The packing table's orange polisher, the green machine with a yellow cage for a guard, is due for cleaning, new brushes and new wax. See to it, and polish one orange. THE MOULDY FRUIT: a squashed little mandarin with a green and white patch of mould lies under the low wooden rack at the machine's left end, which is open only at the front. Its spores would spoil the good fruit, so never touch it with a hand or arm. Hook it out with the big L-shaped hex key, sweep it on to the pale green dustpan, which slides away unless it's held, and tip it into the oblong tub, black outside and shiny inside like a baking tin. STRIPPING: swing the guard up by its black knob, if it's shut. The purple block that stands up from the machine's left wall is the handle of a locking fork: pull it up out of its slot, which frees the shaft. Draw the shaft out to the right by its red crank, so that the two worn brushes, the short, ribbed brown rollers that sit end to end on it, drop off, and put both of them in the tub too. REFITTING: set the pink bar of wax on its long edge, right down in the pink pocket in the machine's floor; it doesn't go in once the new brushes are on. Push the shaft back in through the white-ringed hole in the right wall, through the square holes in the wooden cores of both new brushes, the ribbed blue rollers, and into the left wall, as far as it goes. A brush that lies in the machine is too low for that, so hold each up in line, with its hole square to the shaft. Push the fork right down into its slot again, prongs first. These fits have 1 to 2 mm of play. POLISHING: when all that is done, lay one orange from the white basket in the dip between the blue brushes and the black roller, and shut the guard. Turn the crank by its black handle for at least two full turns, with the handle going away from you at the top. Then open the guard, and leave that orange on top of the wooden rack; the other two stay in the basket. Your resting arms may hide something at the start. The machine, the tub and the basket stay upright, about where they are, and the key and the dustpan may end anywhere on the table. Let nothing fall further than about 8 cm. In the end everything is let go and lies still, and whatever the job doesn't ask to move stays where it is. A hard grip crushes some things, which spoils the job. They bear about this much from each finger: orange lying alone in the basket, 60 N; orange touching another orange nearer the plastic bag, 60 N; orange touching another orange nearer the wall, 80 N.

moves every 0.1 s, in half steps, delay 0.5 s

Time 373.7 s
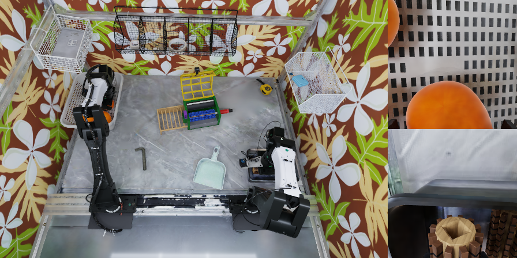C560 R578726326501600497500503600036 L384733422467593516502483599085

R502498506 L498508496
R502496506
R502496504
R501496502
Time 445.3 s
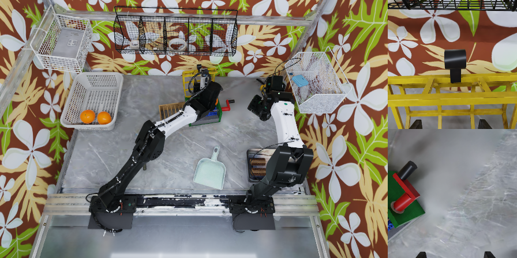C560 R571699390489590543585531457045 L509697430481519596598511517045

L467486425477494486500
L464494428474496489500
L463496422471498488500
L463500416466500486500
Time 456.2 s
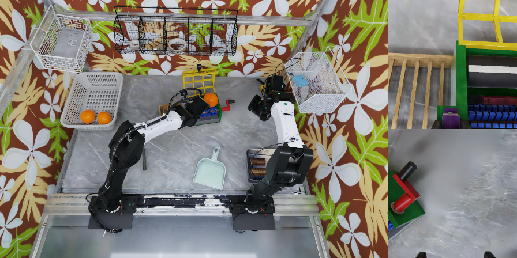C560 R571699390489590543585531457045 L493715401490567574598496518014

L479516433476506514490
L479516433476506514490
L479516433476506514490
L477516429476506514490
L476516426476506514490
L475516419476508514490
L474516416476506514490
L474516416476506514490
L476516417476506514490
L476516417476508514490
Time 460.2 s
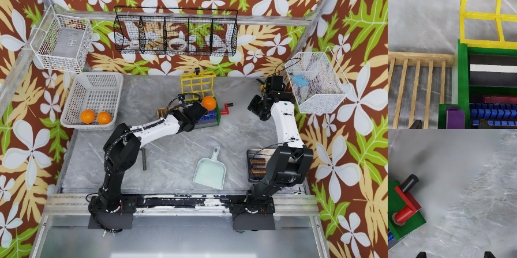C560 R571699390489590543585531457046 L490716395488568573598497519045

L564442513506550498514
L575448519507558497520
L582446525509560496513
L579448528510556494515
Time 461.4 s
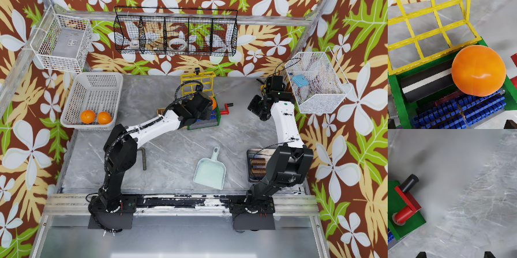C560 R571699390489590543585531457046 L509704397521566572596502471090

L527484508503510492500
L527484508501510493500
L527482508503510492500
L522484506501508493500
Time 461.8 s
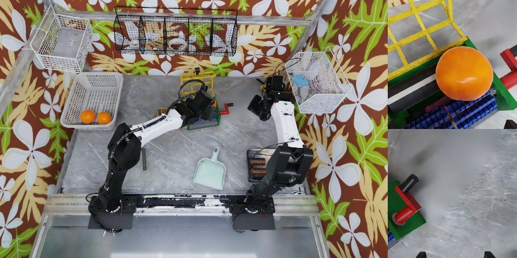C560 R571699390489590543585531457046 L513705399525566571593503464090

L515486500502506495500
L513486501502506495500
L513486501502506495500
L513486501501504493500
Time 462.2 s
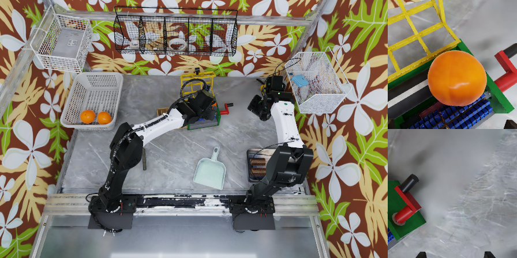C560 R571699390489590543585531457046 L516704400528566570592502461090

L513486501501504493500
L513486501501504493500
L513486501501504493500
L513486501501504493500
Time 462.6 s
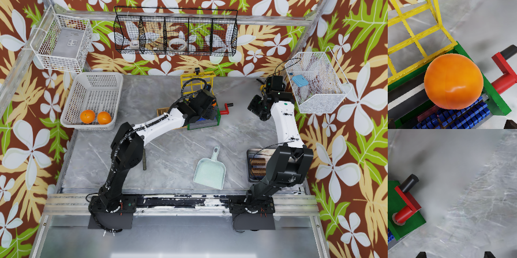C560 R571699390489590543585531457046 L516705400528566570592503460090

L513486501501504493500
L512486502501504493500
L509488501
L504492500
L503494501
L501494502
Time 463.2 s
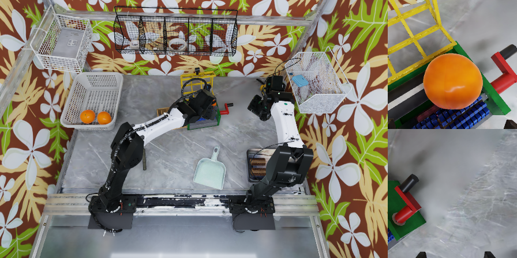C560 R571699390489590543585531457046 L517704400529566570592502460090

L500494500
L501494502
L501494502
L500494500
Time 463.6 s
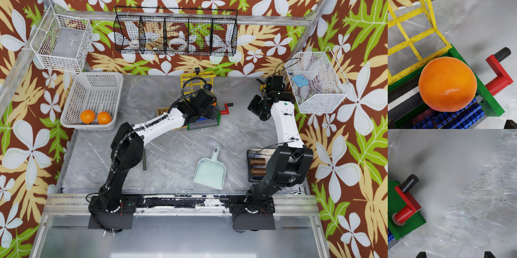C560 R571699390489590543585531457046 L518703400531565569591501459090

L500496500
L500496500
L500496500
L500496500
L500496500
L500496500
L501504508
L504514516
L507532534
L511548543
L509540533
L510534528
L514522524
L518514527
L514518524
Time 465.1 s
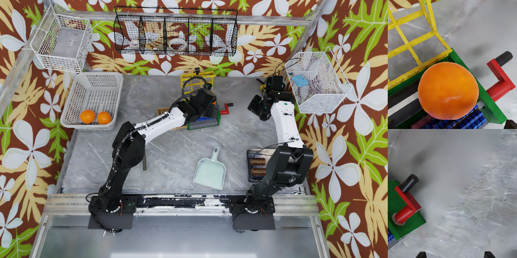C560 R571699390489590543585531457046 L519707404531565570591500459090

L510520520
L508518514
L507514512
L507512512
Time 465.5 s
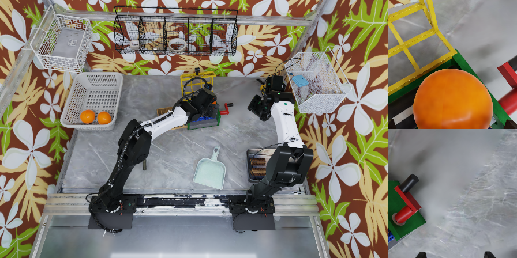C560 R571699390489590543585531457046 L520712409531565569591500459090

L505512513
L505514513
L504512509
L502508506
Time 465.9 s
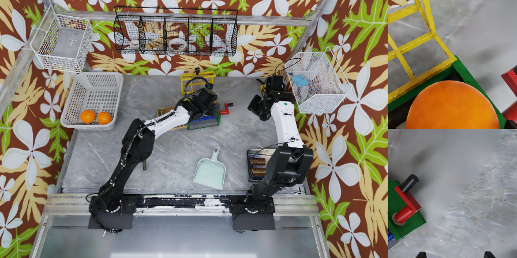C560 R571699390489590543585531457046 L521715411531565569591500459090

L503504501
hold
hold
hold
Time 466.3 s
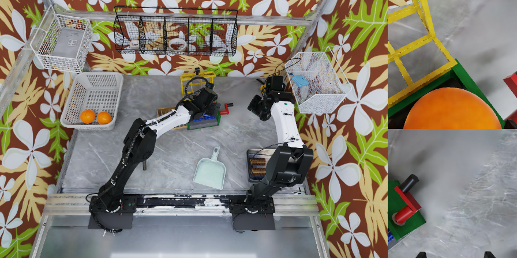C560 R571699390489590543585531457046 L522717413531565570591500459090

hold
hold
hold
L502504499
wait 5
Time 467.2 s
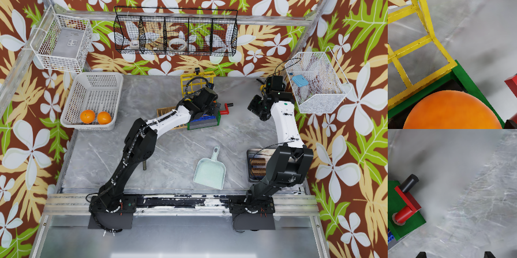C560 R571699390489590543585531457046 L522717413531565569591500459090

L500500500500500500495
L500500500500500500495
L499486498500500500491
L500472494500500500491
L489446485500498500491
L479426476499498503491
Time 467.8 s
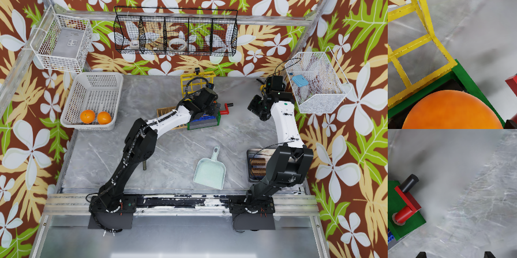C560 R571699390489590543585531457046 L522717413531565569591500459089

L455420465497496503491
L432406457496492502491
L420402453500490500491
L412406461503488497491
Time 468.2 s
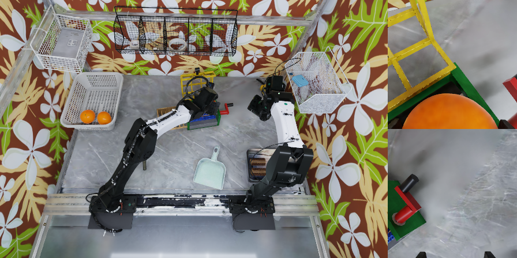C560 R571699390489590543585531457046 L523715414532564570591500459076

L403420471504486494491
L399436477502484495495
L397450482502484495495
L400454483504484494495
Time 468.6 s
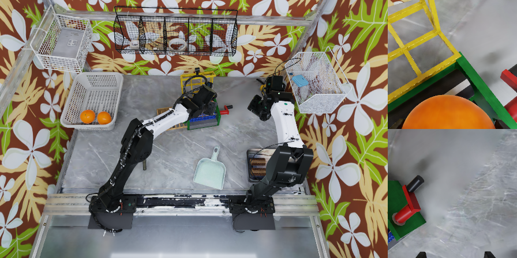C560 R571699390489590543585531457046 L517711408529569567591502459071

L401458480504486494506
L434454488507490491500
L433462489506490493500
L428474489506490493500
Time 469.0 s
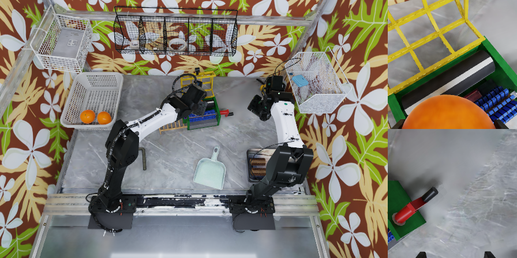C560 R571699390489590543585531457046 L503706404524571567593503463070

L424480484504490494500
L422490489506490493500
L429508495506490493500
L448506495508494494500
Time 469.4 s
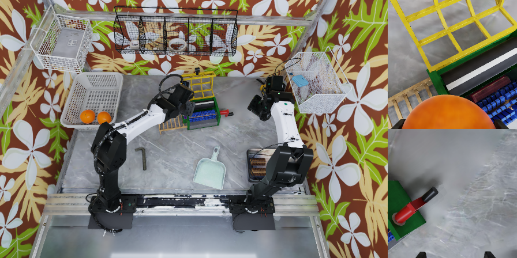C560 R571699390489590543585531457046 L490705402520572567595503469070

L464514502510496494500
L473516509512496493500
L479510511513498490500
L481514512514496492500
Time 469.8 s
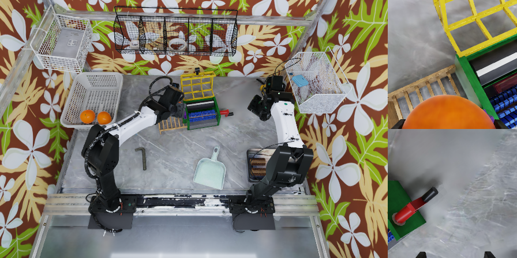C560 R571699390489590543585531457046 L478710400516574565597502474070

L488514512512498493500
L491516510512498493500
L493508509508498494500
L495512509507498497500
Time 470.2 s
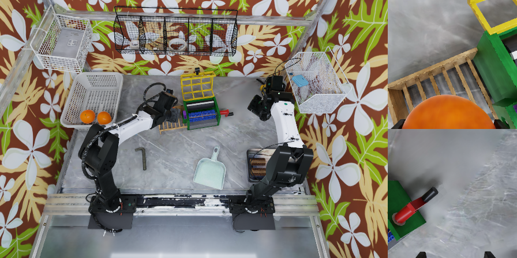C560 R571699390489590543585531457046 L472719399514575564597503476070

L496512506507498497500
L495514504507498497500
L494516500
L496512502
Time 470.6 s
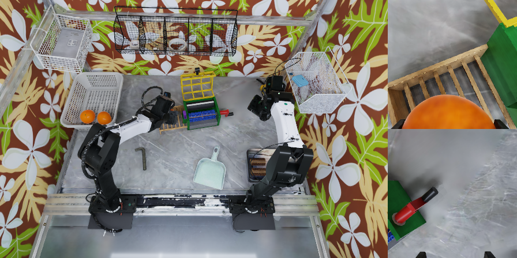C560 R571699390489590543585531457046 L471723400515574566597501477070

L495510504
L494516500
L493518499
L491518495
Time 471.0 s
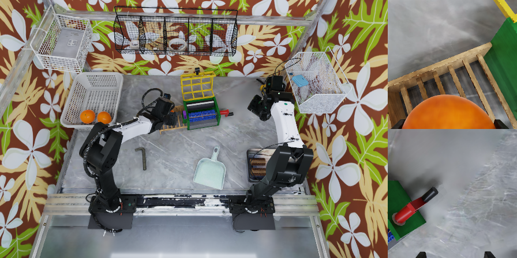C560 R571699390489590543585531457046 L471727400515573567597501477070

L489516494
L488516492
L487516490
L487516490
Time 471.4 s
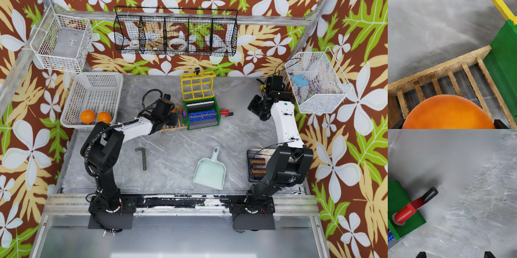C560 R571699390489590543585531457046 L471727402517571569597500477070

L487516490
L487516490
L487516490
L487514490
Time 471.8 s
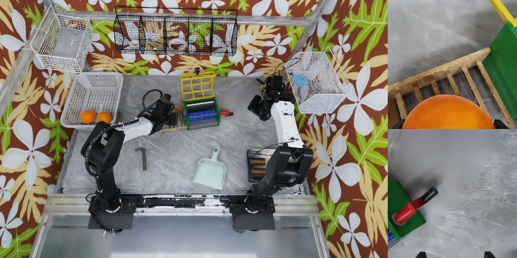C560 R571699390489590543585531457046 L472727402517570569597500477070

L487514490495498504500
L489512489493498505500
L489512489493498505500
L489512489493498505500
L492510492493498505500
L496508495493498505500
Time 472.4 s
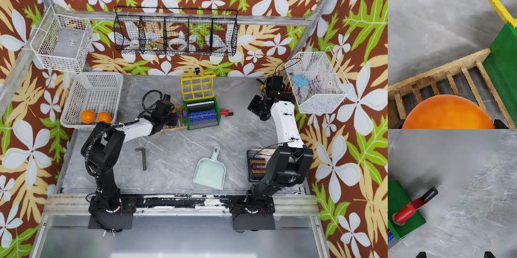C560 R571699390489590543585531457046 L472727402517569570597499477070

L494508496493498505522
L494508496493498505522
L496506495495498504514
hold
L498494501
L498494501
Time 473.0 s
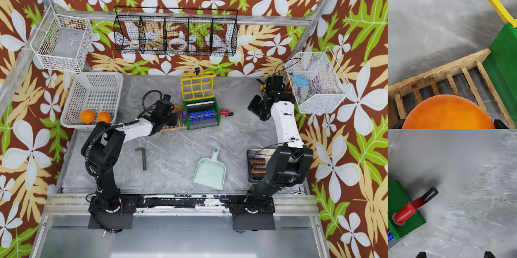C560 R571699390489590543585531457046 L472727402517569570597499477077

L497480493
L496468484
L491442467
L488412451
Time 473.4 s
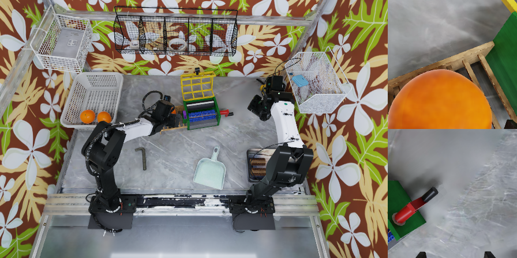C560 R571699390489590543585531457046 L471729401516571569597500477090

L483390429
L484390409
L481410397
L477428393494498502500
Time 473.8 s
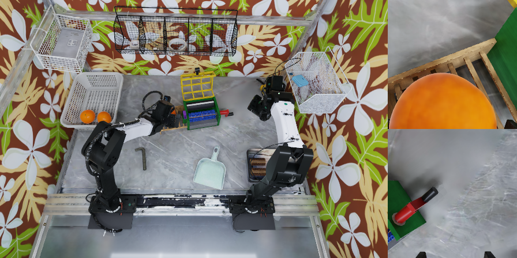C560 R571699390489590543585531457046 L470729400515572567597501477090

L474446407493496503500
L476456417493496503500
L478472438493496503500
L482482451493496503500
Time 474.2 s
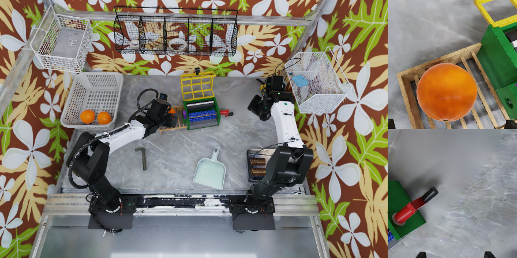C560 R571699390489590543585531457046 L469711390517569571597500476090

L486492467494496502500
L490494476
L493492483
L494488485
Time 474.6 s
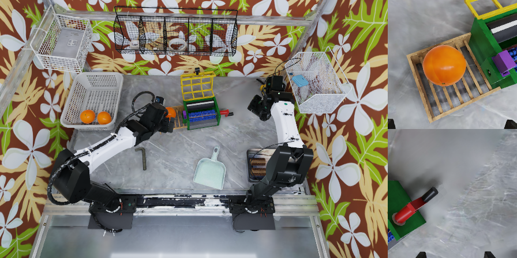C560 R571699390489590543585531457046 L467703379518569570597500476090

L496486486
L496486486
L496486486
L496486486
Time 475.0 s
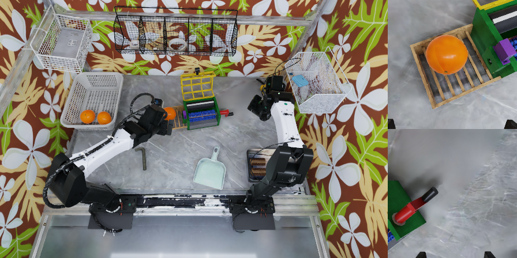C560 R571699390489590543585531457046 L465703376516572568597501477090

L496486486
L496486486
L498486490
L498492494
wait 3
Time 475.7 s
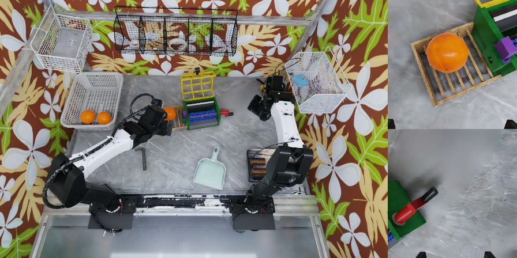C560 R571699390489590543585531457046 L465703375516571568597501477090

hold
hold
hold
hold
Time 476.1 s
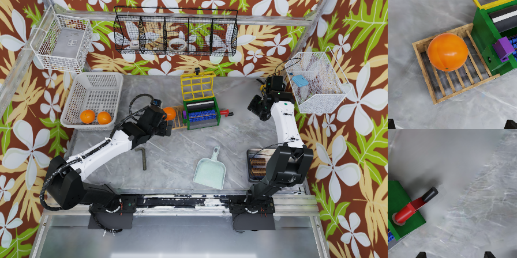C560 R571699390489590543585531457046 L465702374515571568597500478090

hold
hold
hold
hold
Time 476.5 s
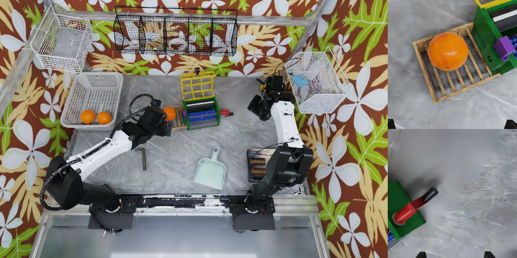C560 R571699390489590543585531457046 L465702374515571568597500478090

hold
hold
hold
hold
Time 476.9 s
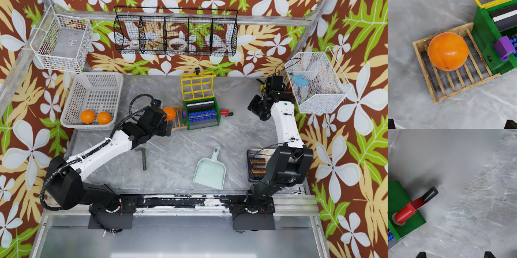C560 R571699390489590543585531457046 L465702374515571568597500478090

hold
hold
hold
hold
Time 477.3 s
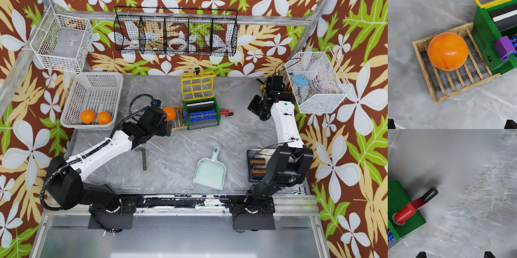C560 R571699390489590543585531457046 L465702374515571568597500478090

done
